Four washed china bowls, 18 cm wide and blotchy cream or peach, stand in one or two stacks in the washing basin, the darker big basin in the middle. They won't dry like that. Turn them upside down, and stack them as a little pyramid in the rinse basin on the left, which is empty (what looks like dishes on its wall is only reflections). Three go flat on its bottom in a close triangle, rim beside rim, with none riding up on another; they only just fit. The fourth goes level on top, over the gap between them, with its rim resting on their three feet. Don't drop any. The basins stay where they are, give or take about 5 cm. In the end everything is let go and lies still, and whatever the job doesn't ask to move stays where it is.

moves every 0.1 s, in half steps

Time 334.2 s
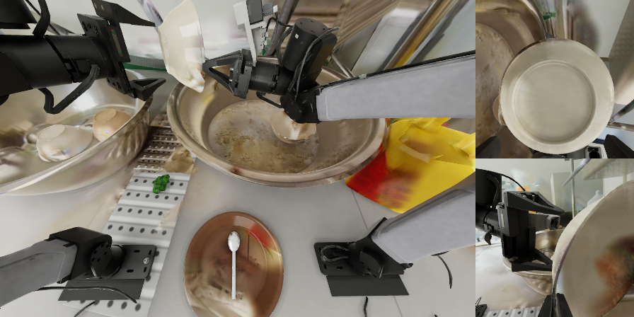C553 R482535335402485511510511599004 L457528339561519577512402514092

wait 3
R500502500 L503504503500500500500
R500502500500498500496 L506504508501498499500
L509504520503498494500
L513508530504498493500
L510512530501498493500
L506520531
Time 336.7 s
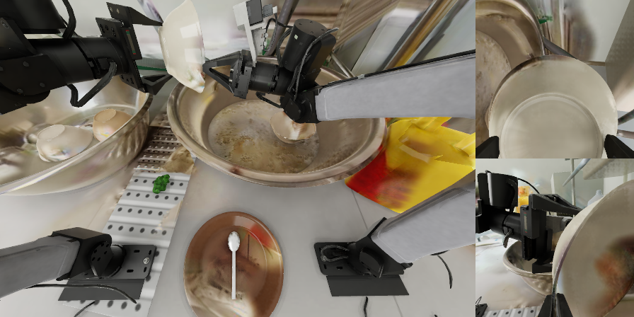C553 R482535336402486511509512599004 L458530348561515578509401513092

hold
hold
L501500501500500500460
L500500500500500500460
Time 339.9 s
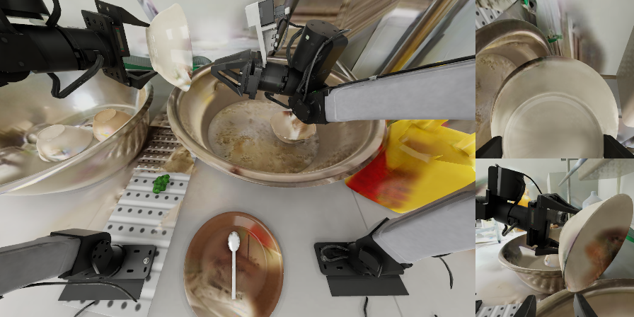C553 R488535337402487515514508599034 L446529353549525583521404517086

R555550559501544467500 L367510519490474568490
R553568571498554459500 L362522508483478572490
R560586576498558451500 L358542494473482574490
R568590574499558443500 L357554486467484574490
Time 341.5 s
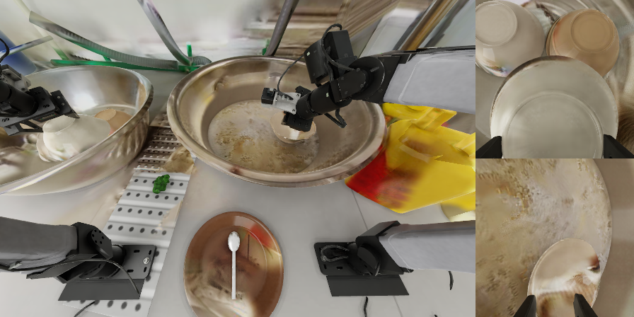C553 R540577344482579559526446580034 L371572337478588542582494556086

R612554439476494427500 L492552465476510505490
R587546451479496447500 L497540475483508503490
R563540464484500465500 L498532479486504500490
R548532471487502476500 L498530482487502502490
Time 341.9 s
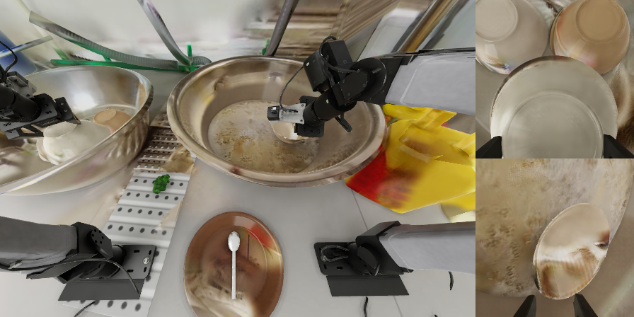C553 R549581341498584554510446584034 L371574335478589540584497554086

R536526477490502485500 L498528482487502499490
R531524477490504487500 L500528480487502499490
R531522477489504489500 L500528480487502499490
R529520478490504490500 L500524480489502497490
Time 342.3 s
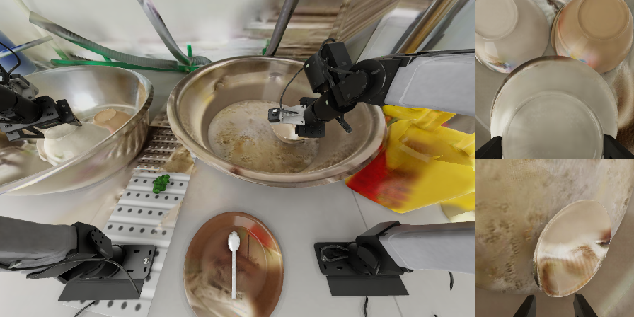C553 R549582341499584554509446584034 L371575335477590538585498553086

R528520477490504490500 L501516484490500499490
R524518478491504492500 L503508489
R515510484494504494500 L506506491
R508502491 L507504493
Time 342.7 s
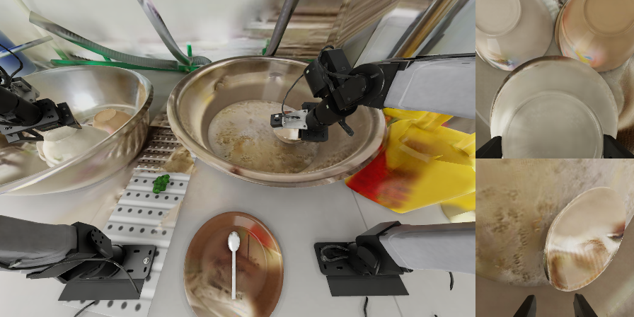C553 R553584338504586551508449586034 L370577334477590536584500554086

R504498496 L506504494
R501500499 L506504494
L504502499
hold
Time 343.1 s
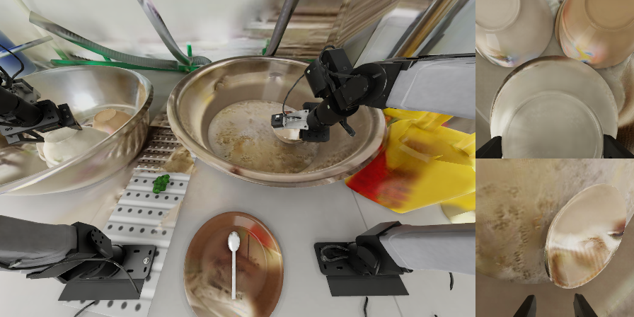C553 R553584338504586551508449586034 L370578333478591535584500554086

hold
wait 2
R500510503 L499508501
R500518506 L496518501503500500490
R500538511 L492540506
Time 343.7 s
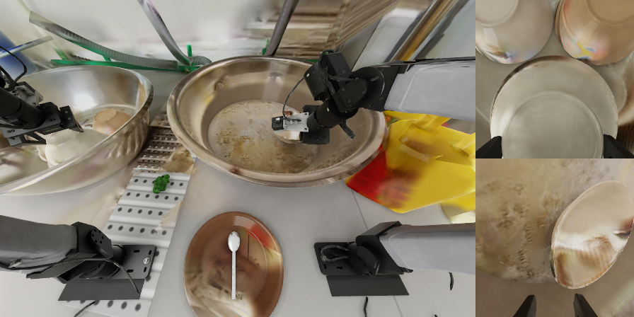C553 R554586336505587549508451587034 L371580332479592533584500554086

R499548521 L486552512507500504490
R495538526504498504500 L482538519511500505490
R491536533506498503500 L478530523513500507490
R486532537507496504500 L476520527516500510490
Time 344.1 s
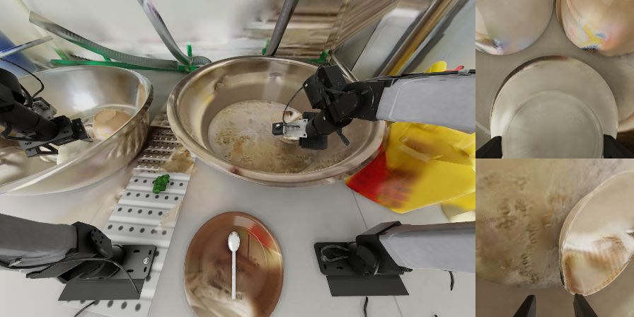C553 R556592337506587549509451587034 L371589331480593531584500554086

R488534536506496503500 L476520527514500508490
R489530531503496503500 L481516523513500507490
R489524531504496504491 L480512520511500505490
R489522528504494504491 L482506519511500505490
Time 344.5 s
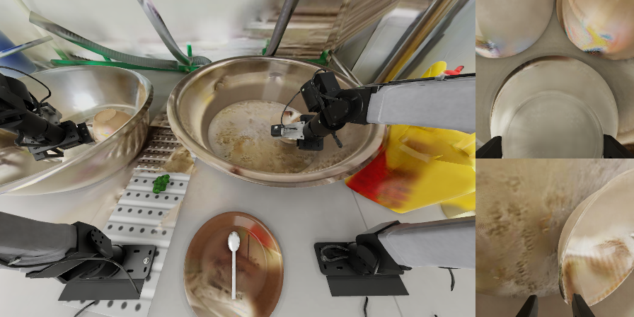C553 R556595339507587549510450586028 L370594332478592533584500554086

R488524527503494503494 L483506517511500505490
R485522524503494503500 L486506517510500504490
R483522523503494503500 L487508516510502504490
R485520521503494503500 L489510514509502503490
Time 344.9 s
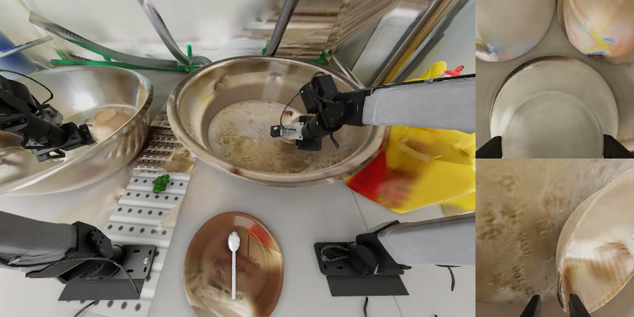C553 R556597341507586550510450586026 L369595333477591535584501554086

R488516519501494504500 L490508513509500503490
R487514516500494503500 L493508510507500501490
R486512514500494503500 L493508510
R485512513500494503500 L494506509
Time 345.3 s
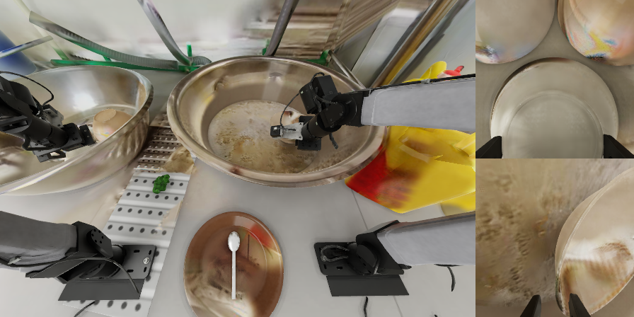C553 R556598341507586550510449586026 L369596333477591536584501554086

R485512513500494503500 L494506509
R486508512500494503500 L494504509
R489502509503496503500 L494506509
R493498507 L494506506
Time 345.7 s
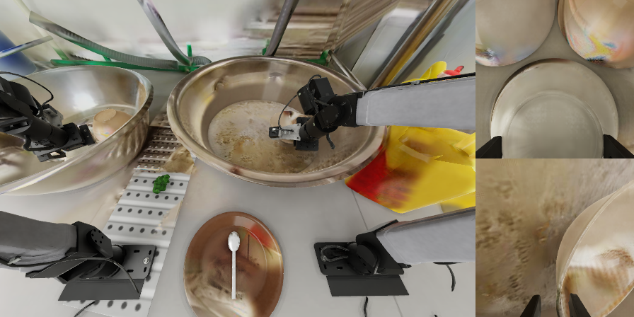C553 R555600343505586550509450586026 L369596334476590537584500554086

R496496504 L496504504
L499504501
L501504499
L503504497
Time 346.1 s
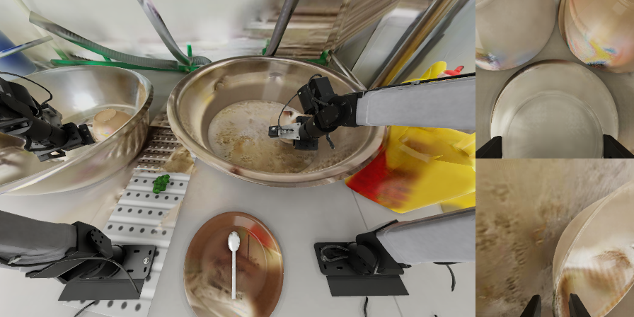C553 R555599343505586551509449586026 L368596334475589538584500554086

L503504497
L503504497
L503504497
L503504497
L503504497
L503504497
R500500500500500500495 L503504497496500499514
R500500500500500500495 L503504497496500499508
R500500500500500500495 L503504497497500500507
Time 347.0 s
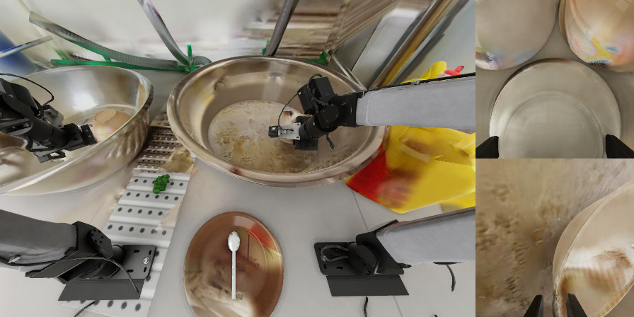C553 R555599343505586551509449586021 L368597334476589538584500554091

R500500500500500500495 L503496497
R501500499500500500495 L503496497
R500500500500500500495 L503496497
R500500500500500500495 L503496497
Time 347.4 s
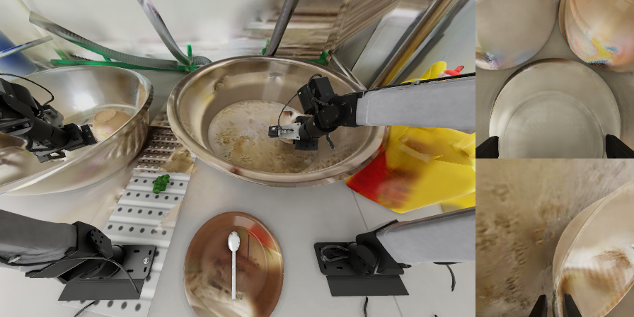C553 R555599343505586551509449586014 L368597334476589538584500554092

R500500500500500500495 L503496497
R500500500500500500495 L503498497
R500500500500500500495 L503498497
R500500500500500500495 L503498497
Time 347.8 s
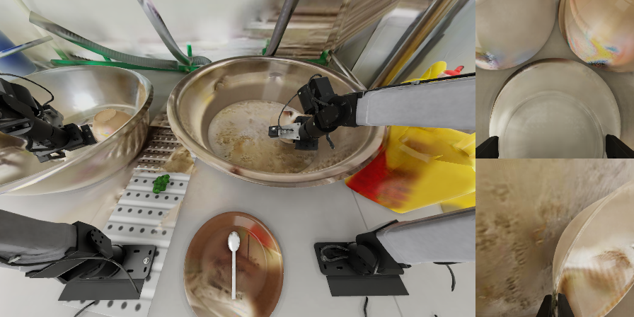C553 R555599343505586551509449586005 L368597334476589538584500554092

R500500500500500500495 L501498496
R501502499499500499495 L501498496
L501498496
L503498497
R501500499500500500508 L500498497
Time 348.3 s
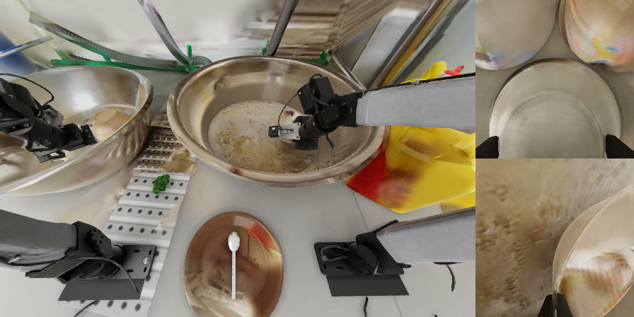C553 R555599343504586551509449586004 L368597334476589538584500554092

L500498497
hold
hold
hold
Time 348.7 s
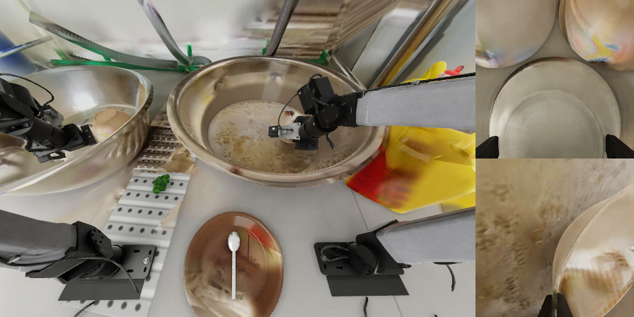C553 R555599343504586551509449586005 L368597334476590537584500554092

hold
hold
hold
R500492500500500500490 L500496500
R500480500 L500494500
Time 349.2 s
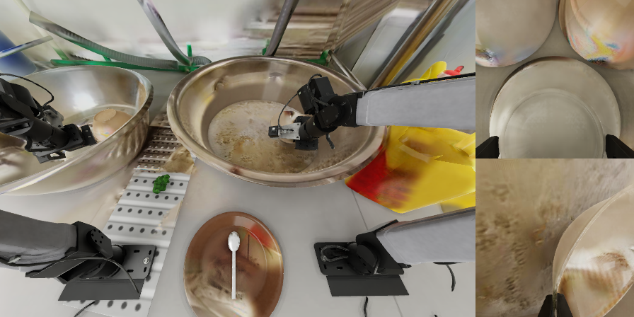C553 R555599343504586551508449586004 L368597333476590537584500554092

R500454500 L499486501
R500426500 L497476506
R489394509503502508496 L502452513506500500500
R475366523513504518496 L505430521511500500500
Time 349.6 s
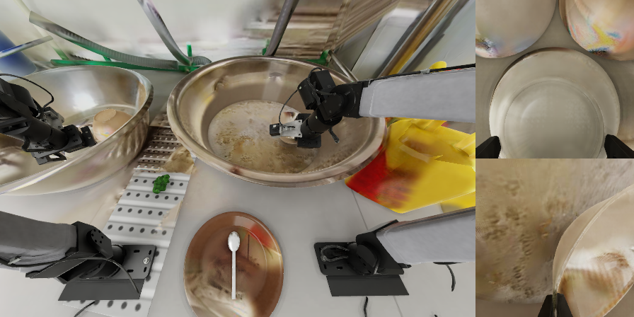C553 R555595342505589545507454589004 L370596331478591534584500554092

R441350546526508539496 L523396542524496495500
R415348559533514558496 L545374563538494490500
R382350564535514579496 L583362578551492479500
R357348567537512594496 L607360585559492468500
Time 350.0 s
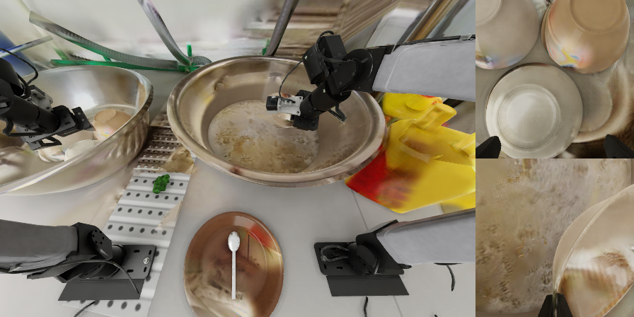C553 R544580348488584552523451584004 L377580337480587546583490555092

R344340569535508604496 L627358579562492457500
R337326573535506610496 L633354573562494451500
R338322569534500611496 L638352559560496444500
R342328562531494608496 L644350547559500440500
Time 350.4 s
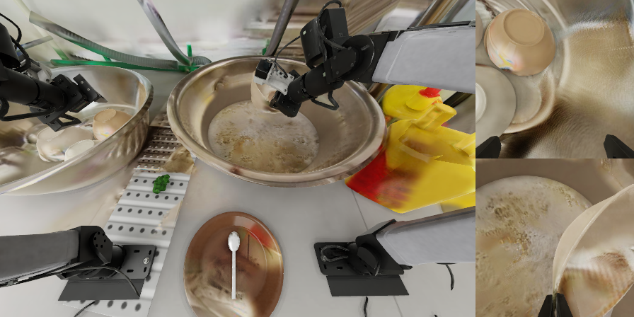C553 R525568353457569558547462580004 L398563344495575566577460550092

R351342545527488604496 L652354530556504431500
R359350533524482599496 L659356520553508426500
R369352517524478596496 L664360503550514420500
R376358502523472592496 L667368492545518416500
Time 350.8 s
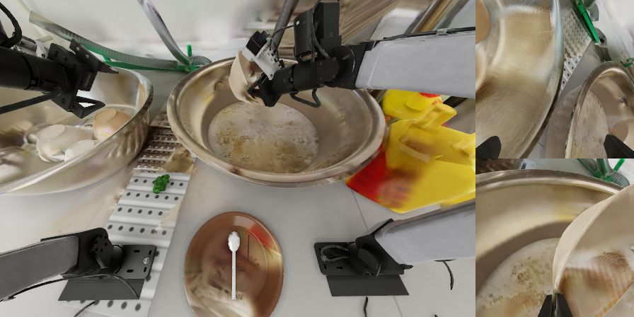C553 R507559356432547556556482581004 L421545342520557580560428536092

R388366483518466587496 L664382472538524412500
R394368472517462583496 L661390458530530409500
R405368455517456580496 L642398465524530418500
R413366443518454576496 L628404474520530428500
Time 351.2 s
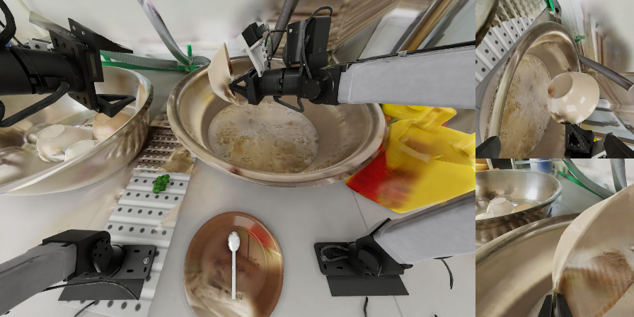C553 R494553352414525545547505588004 L443535334548536580531408523092

R424368432518450570496 L600422503519522446500
R434372425519450566496 L580440522516516460500
R449382426519454558496 L554450533517510474500
R461394428521458551496 L539460543515506484500
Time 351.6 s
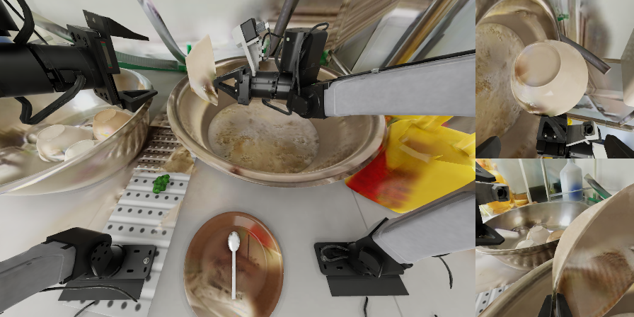C553 R485547343404505527527519594004 L454532334559526576517404521092

R474404441522466541496 L525466538514502488500
R482414452523474534496 L520464531515502490500
R488422463524482527496 L514458522518502493500
R493432470523486522496 L512458520518500493500
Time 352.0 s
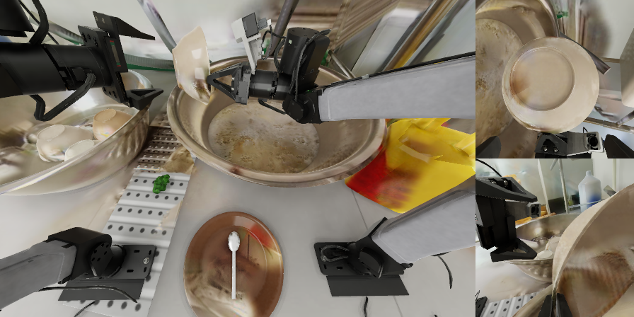C553 R483543338402496517516521596004 L456532336560526576515403521092

R494440477523490519496 L512462520517500494500
R494446483523494517496 L510464518515500496500
R494450486521496515496 L509464520515500496500
R496450487521496515496 L506466517514500494500
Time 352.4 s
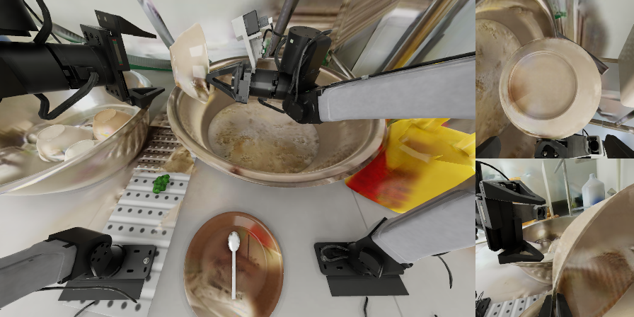C553 R482541337401494515513521597004 L456532337560524576514403520092

R496450487521496515496 L504466513513500496500
R496452487520496514496 L504468507513502496500
R497456492519498512496 L503474503510502498500
R501464496516500510496 L501480501507502498500
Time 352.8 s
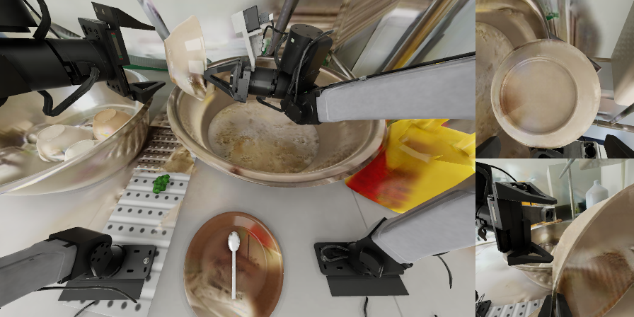C553 R481538336401490513511517598004 L457529338561520577513402515092

R501470499513500507496 L501488499
R501478501509502506496 L501492499
R501484501506502503496
R501488504
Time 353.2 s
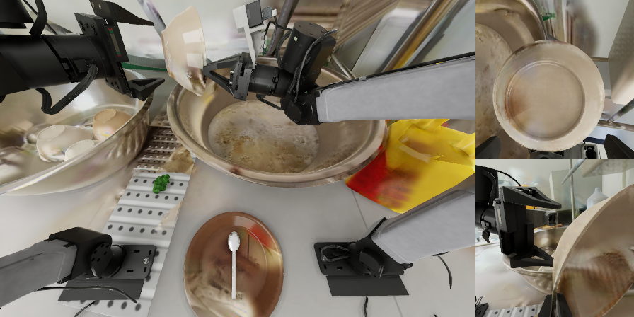C553 R482536335402487512510513599004 L457527338561518577512402514092

R500492503
R500494503
hold
hold
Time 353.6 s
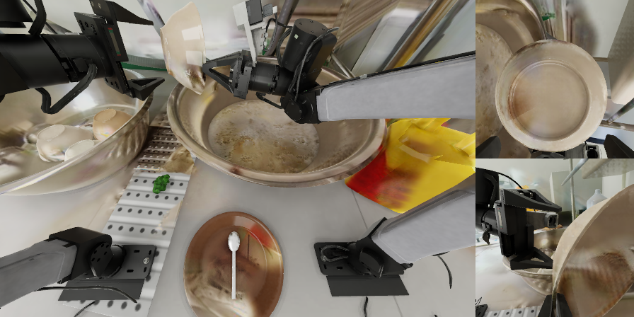C553 R482535335402486512510513599004 L457527338561518577512402514092

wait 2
L503504503
R500502500 L506504506
L512508514
L516508521
L516506527
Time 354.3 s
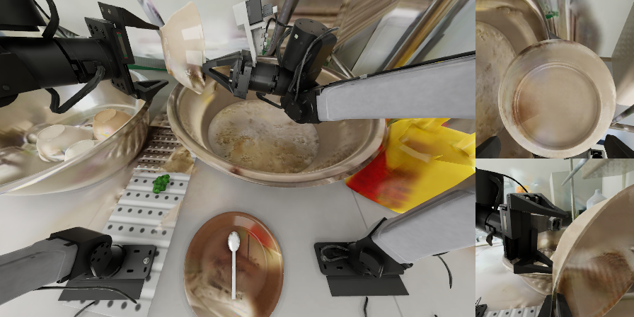C553 R482535335402486512510512599004 L458530341561520576513402516092

L510500530
L505494521
L500490520506498497500
L496490518
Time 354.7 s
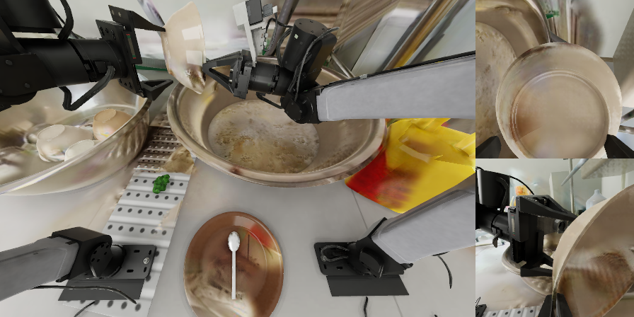C553 R482535335402486512510512599004 L460531344562520576513402515092

L493492521
L495494520
L492494520
L492494517
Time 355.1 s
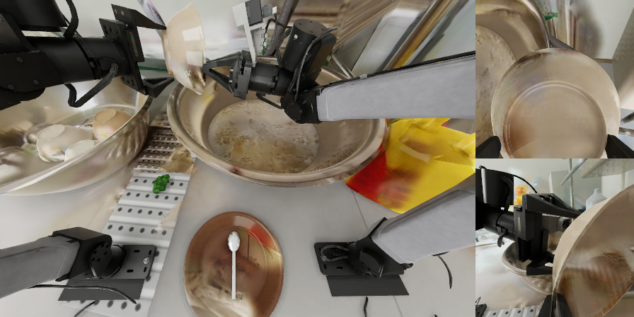C553 R482535336402486512511513599004 L459531346561520577513402515092

L492496514
L495494511
L496494507
L497494506
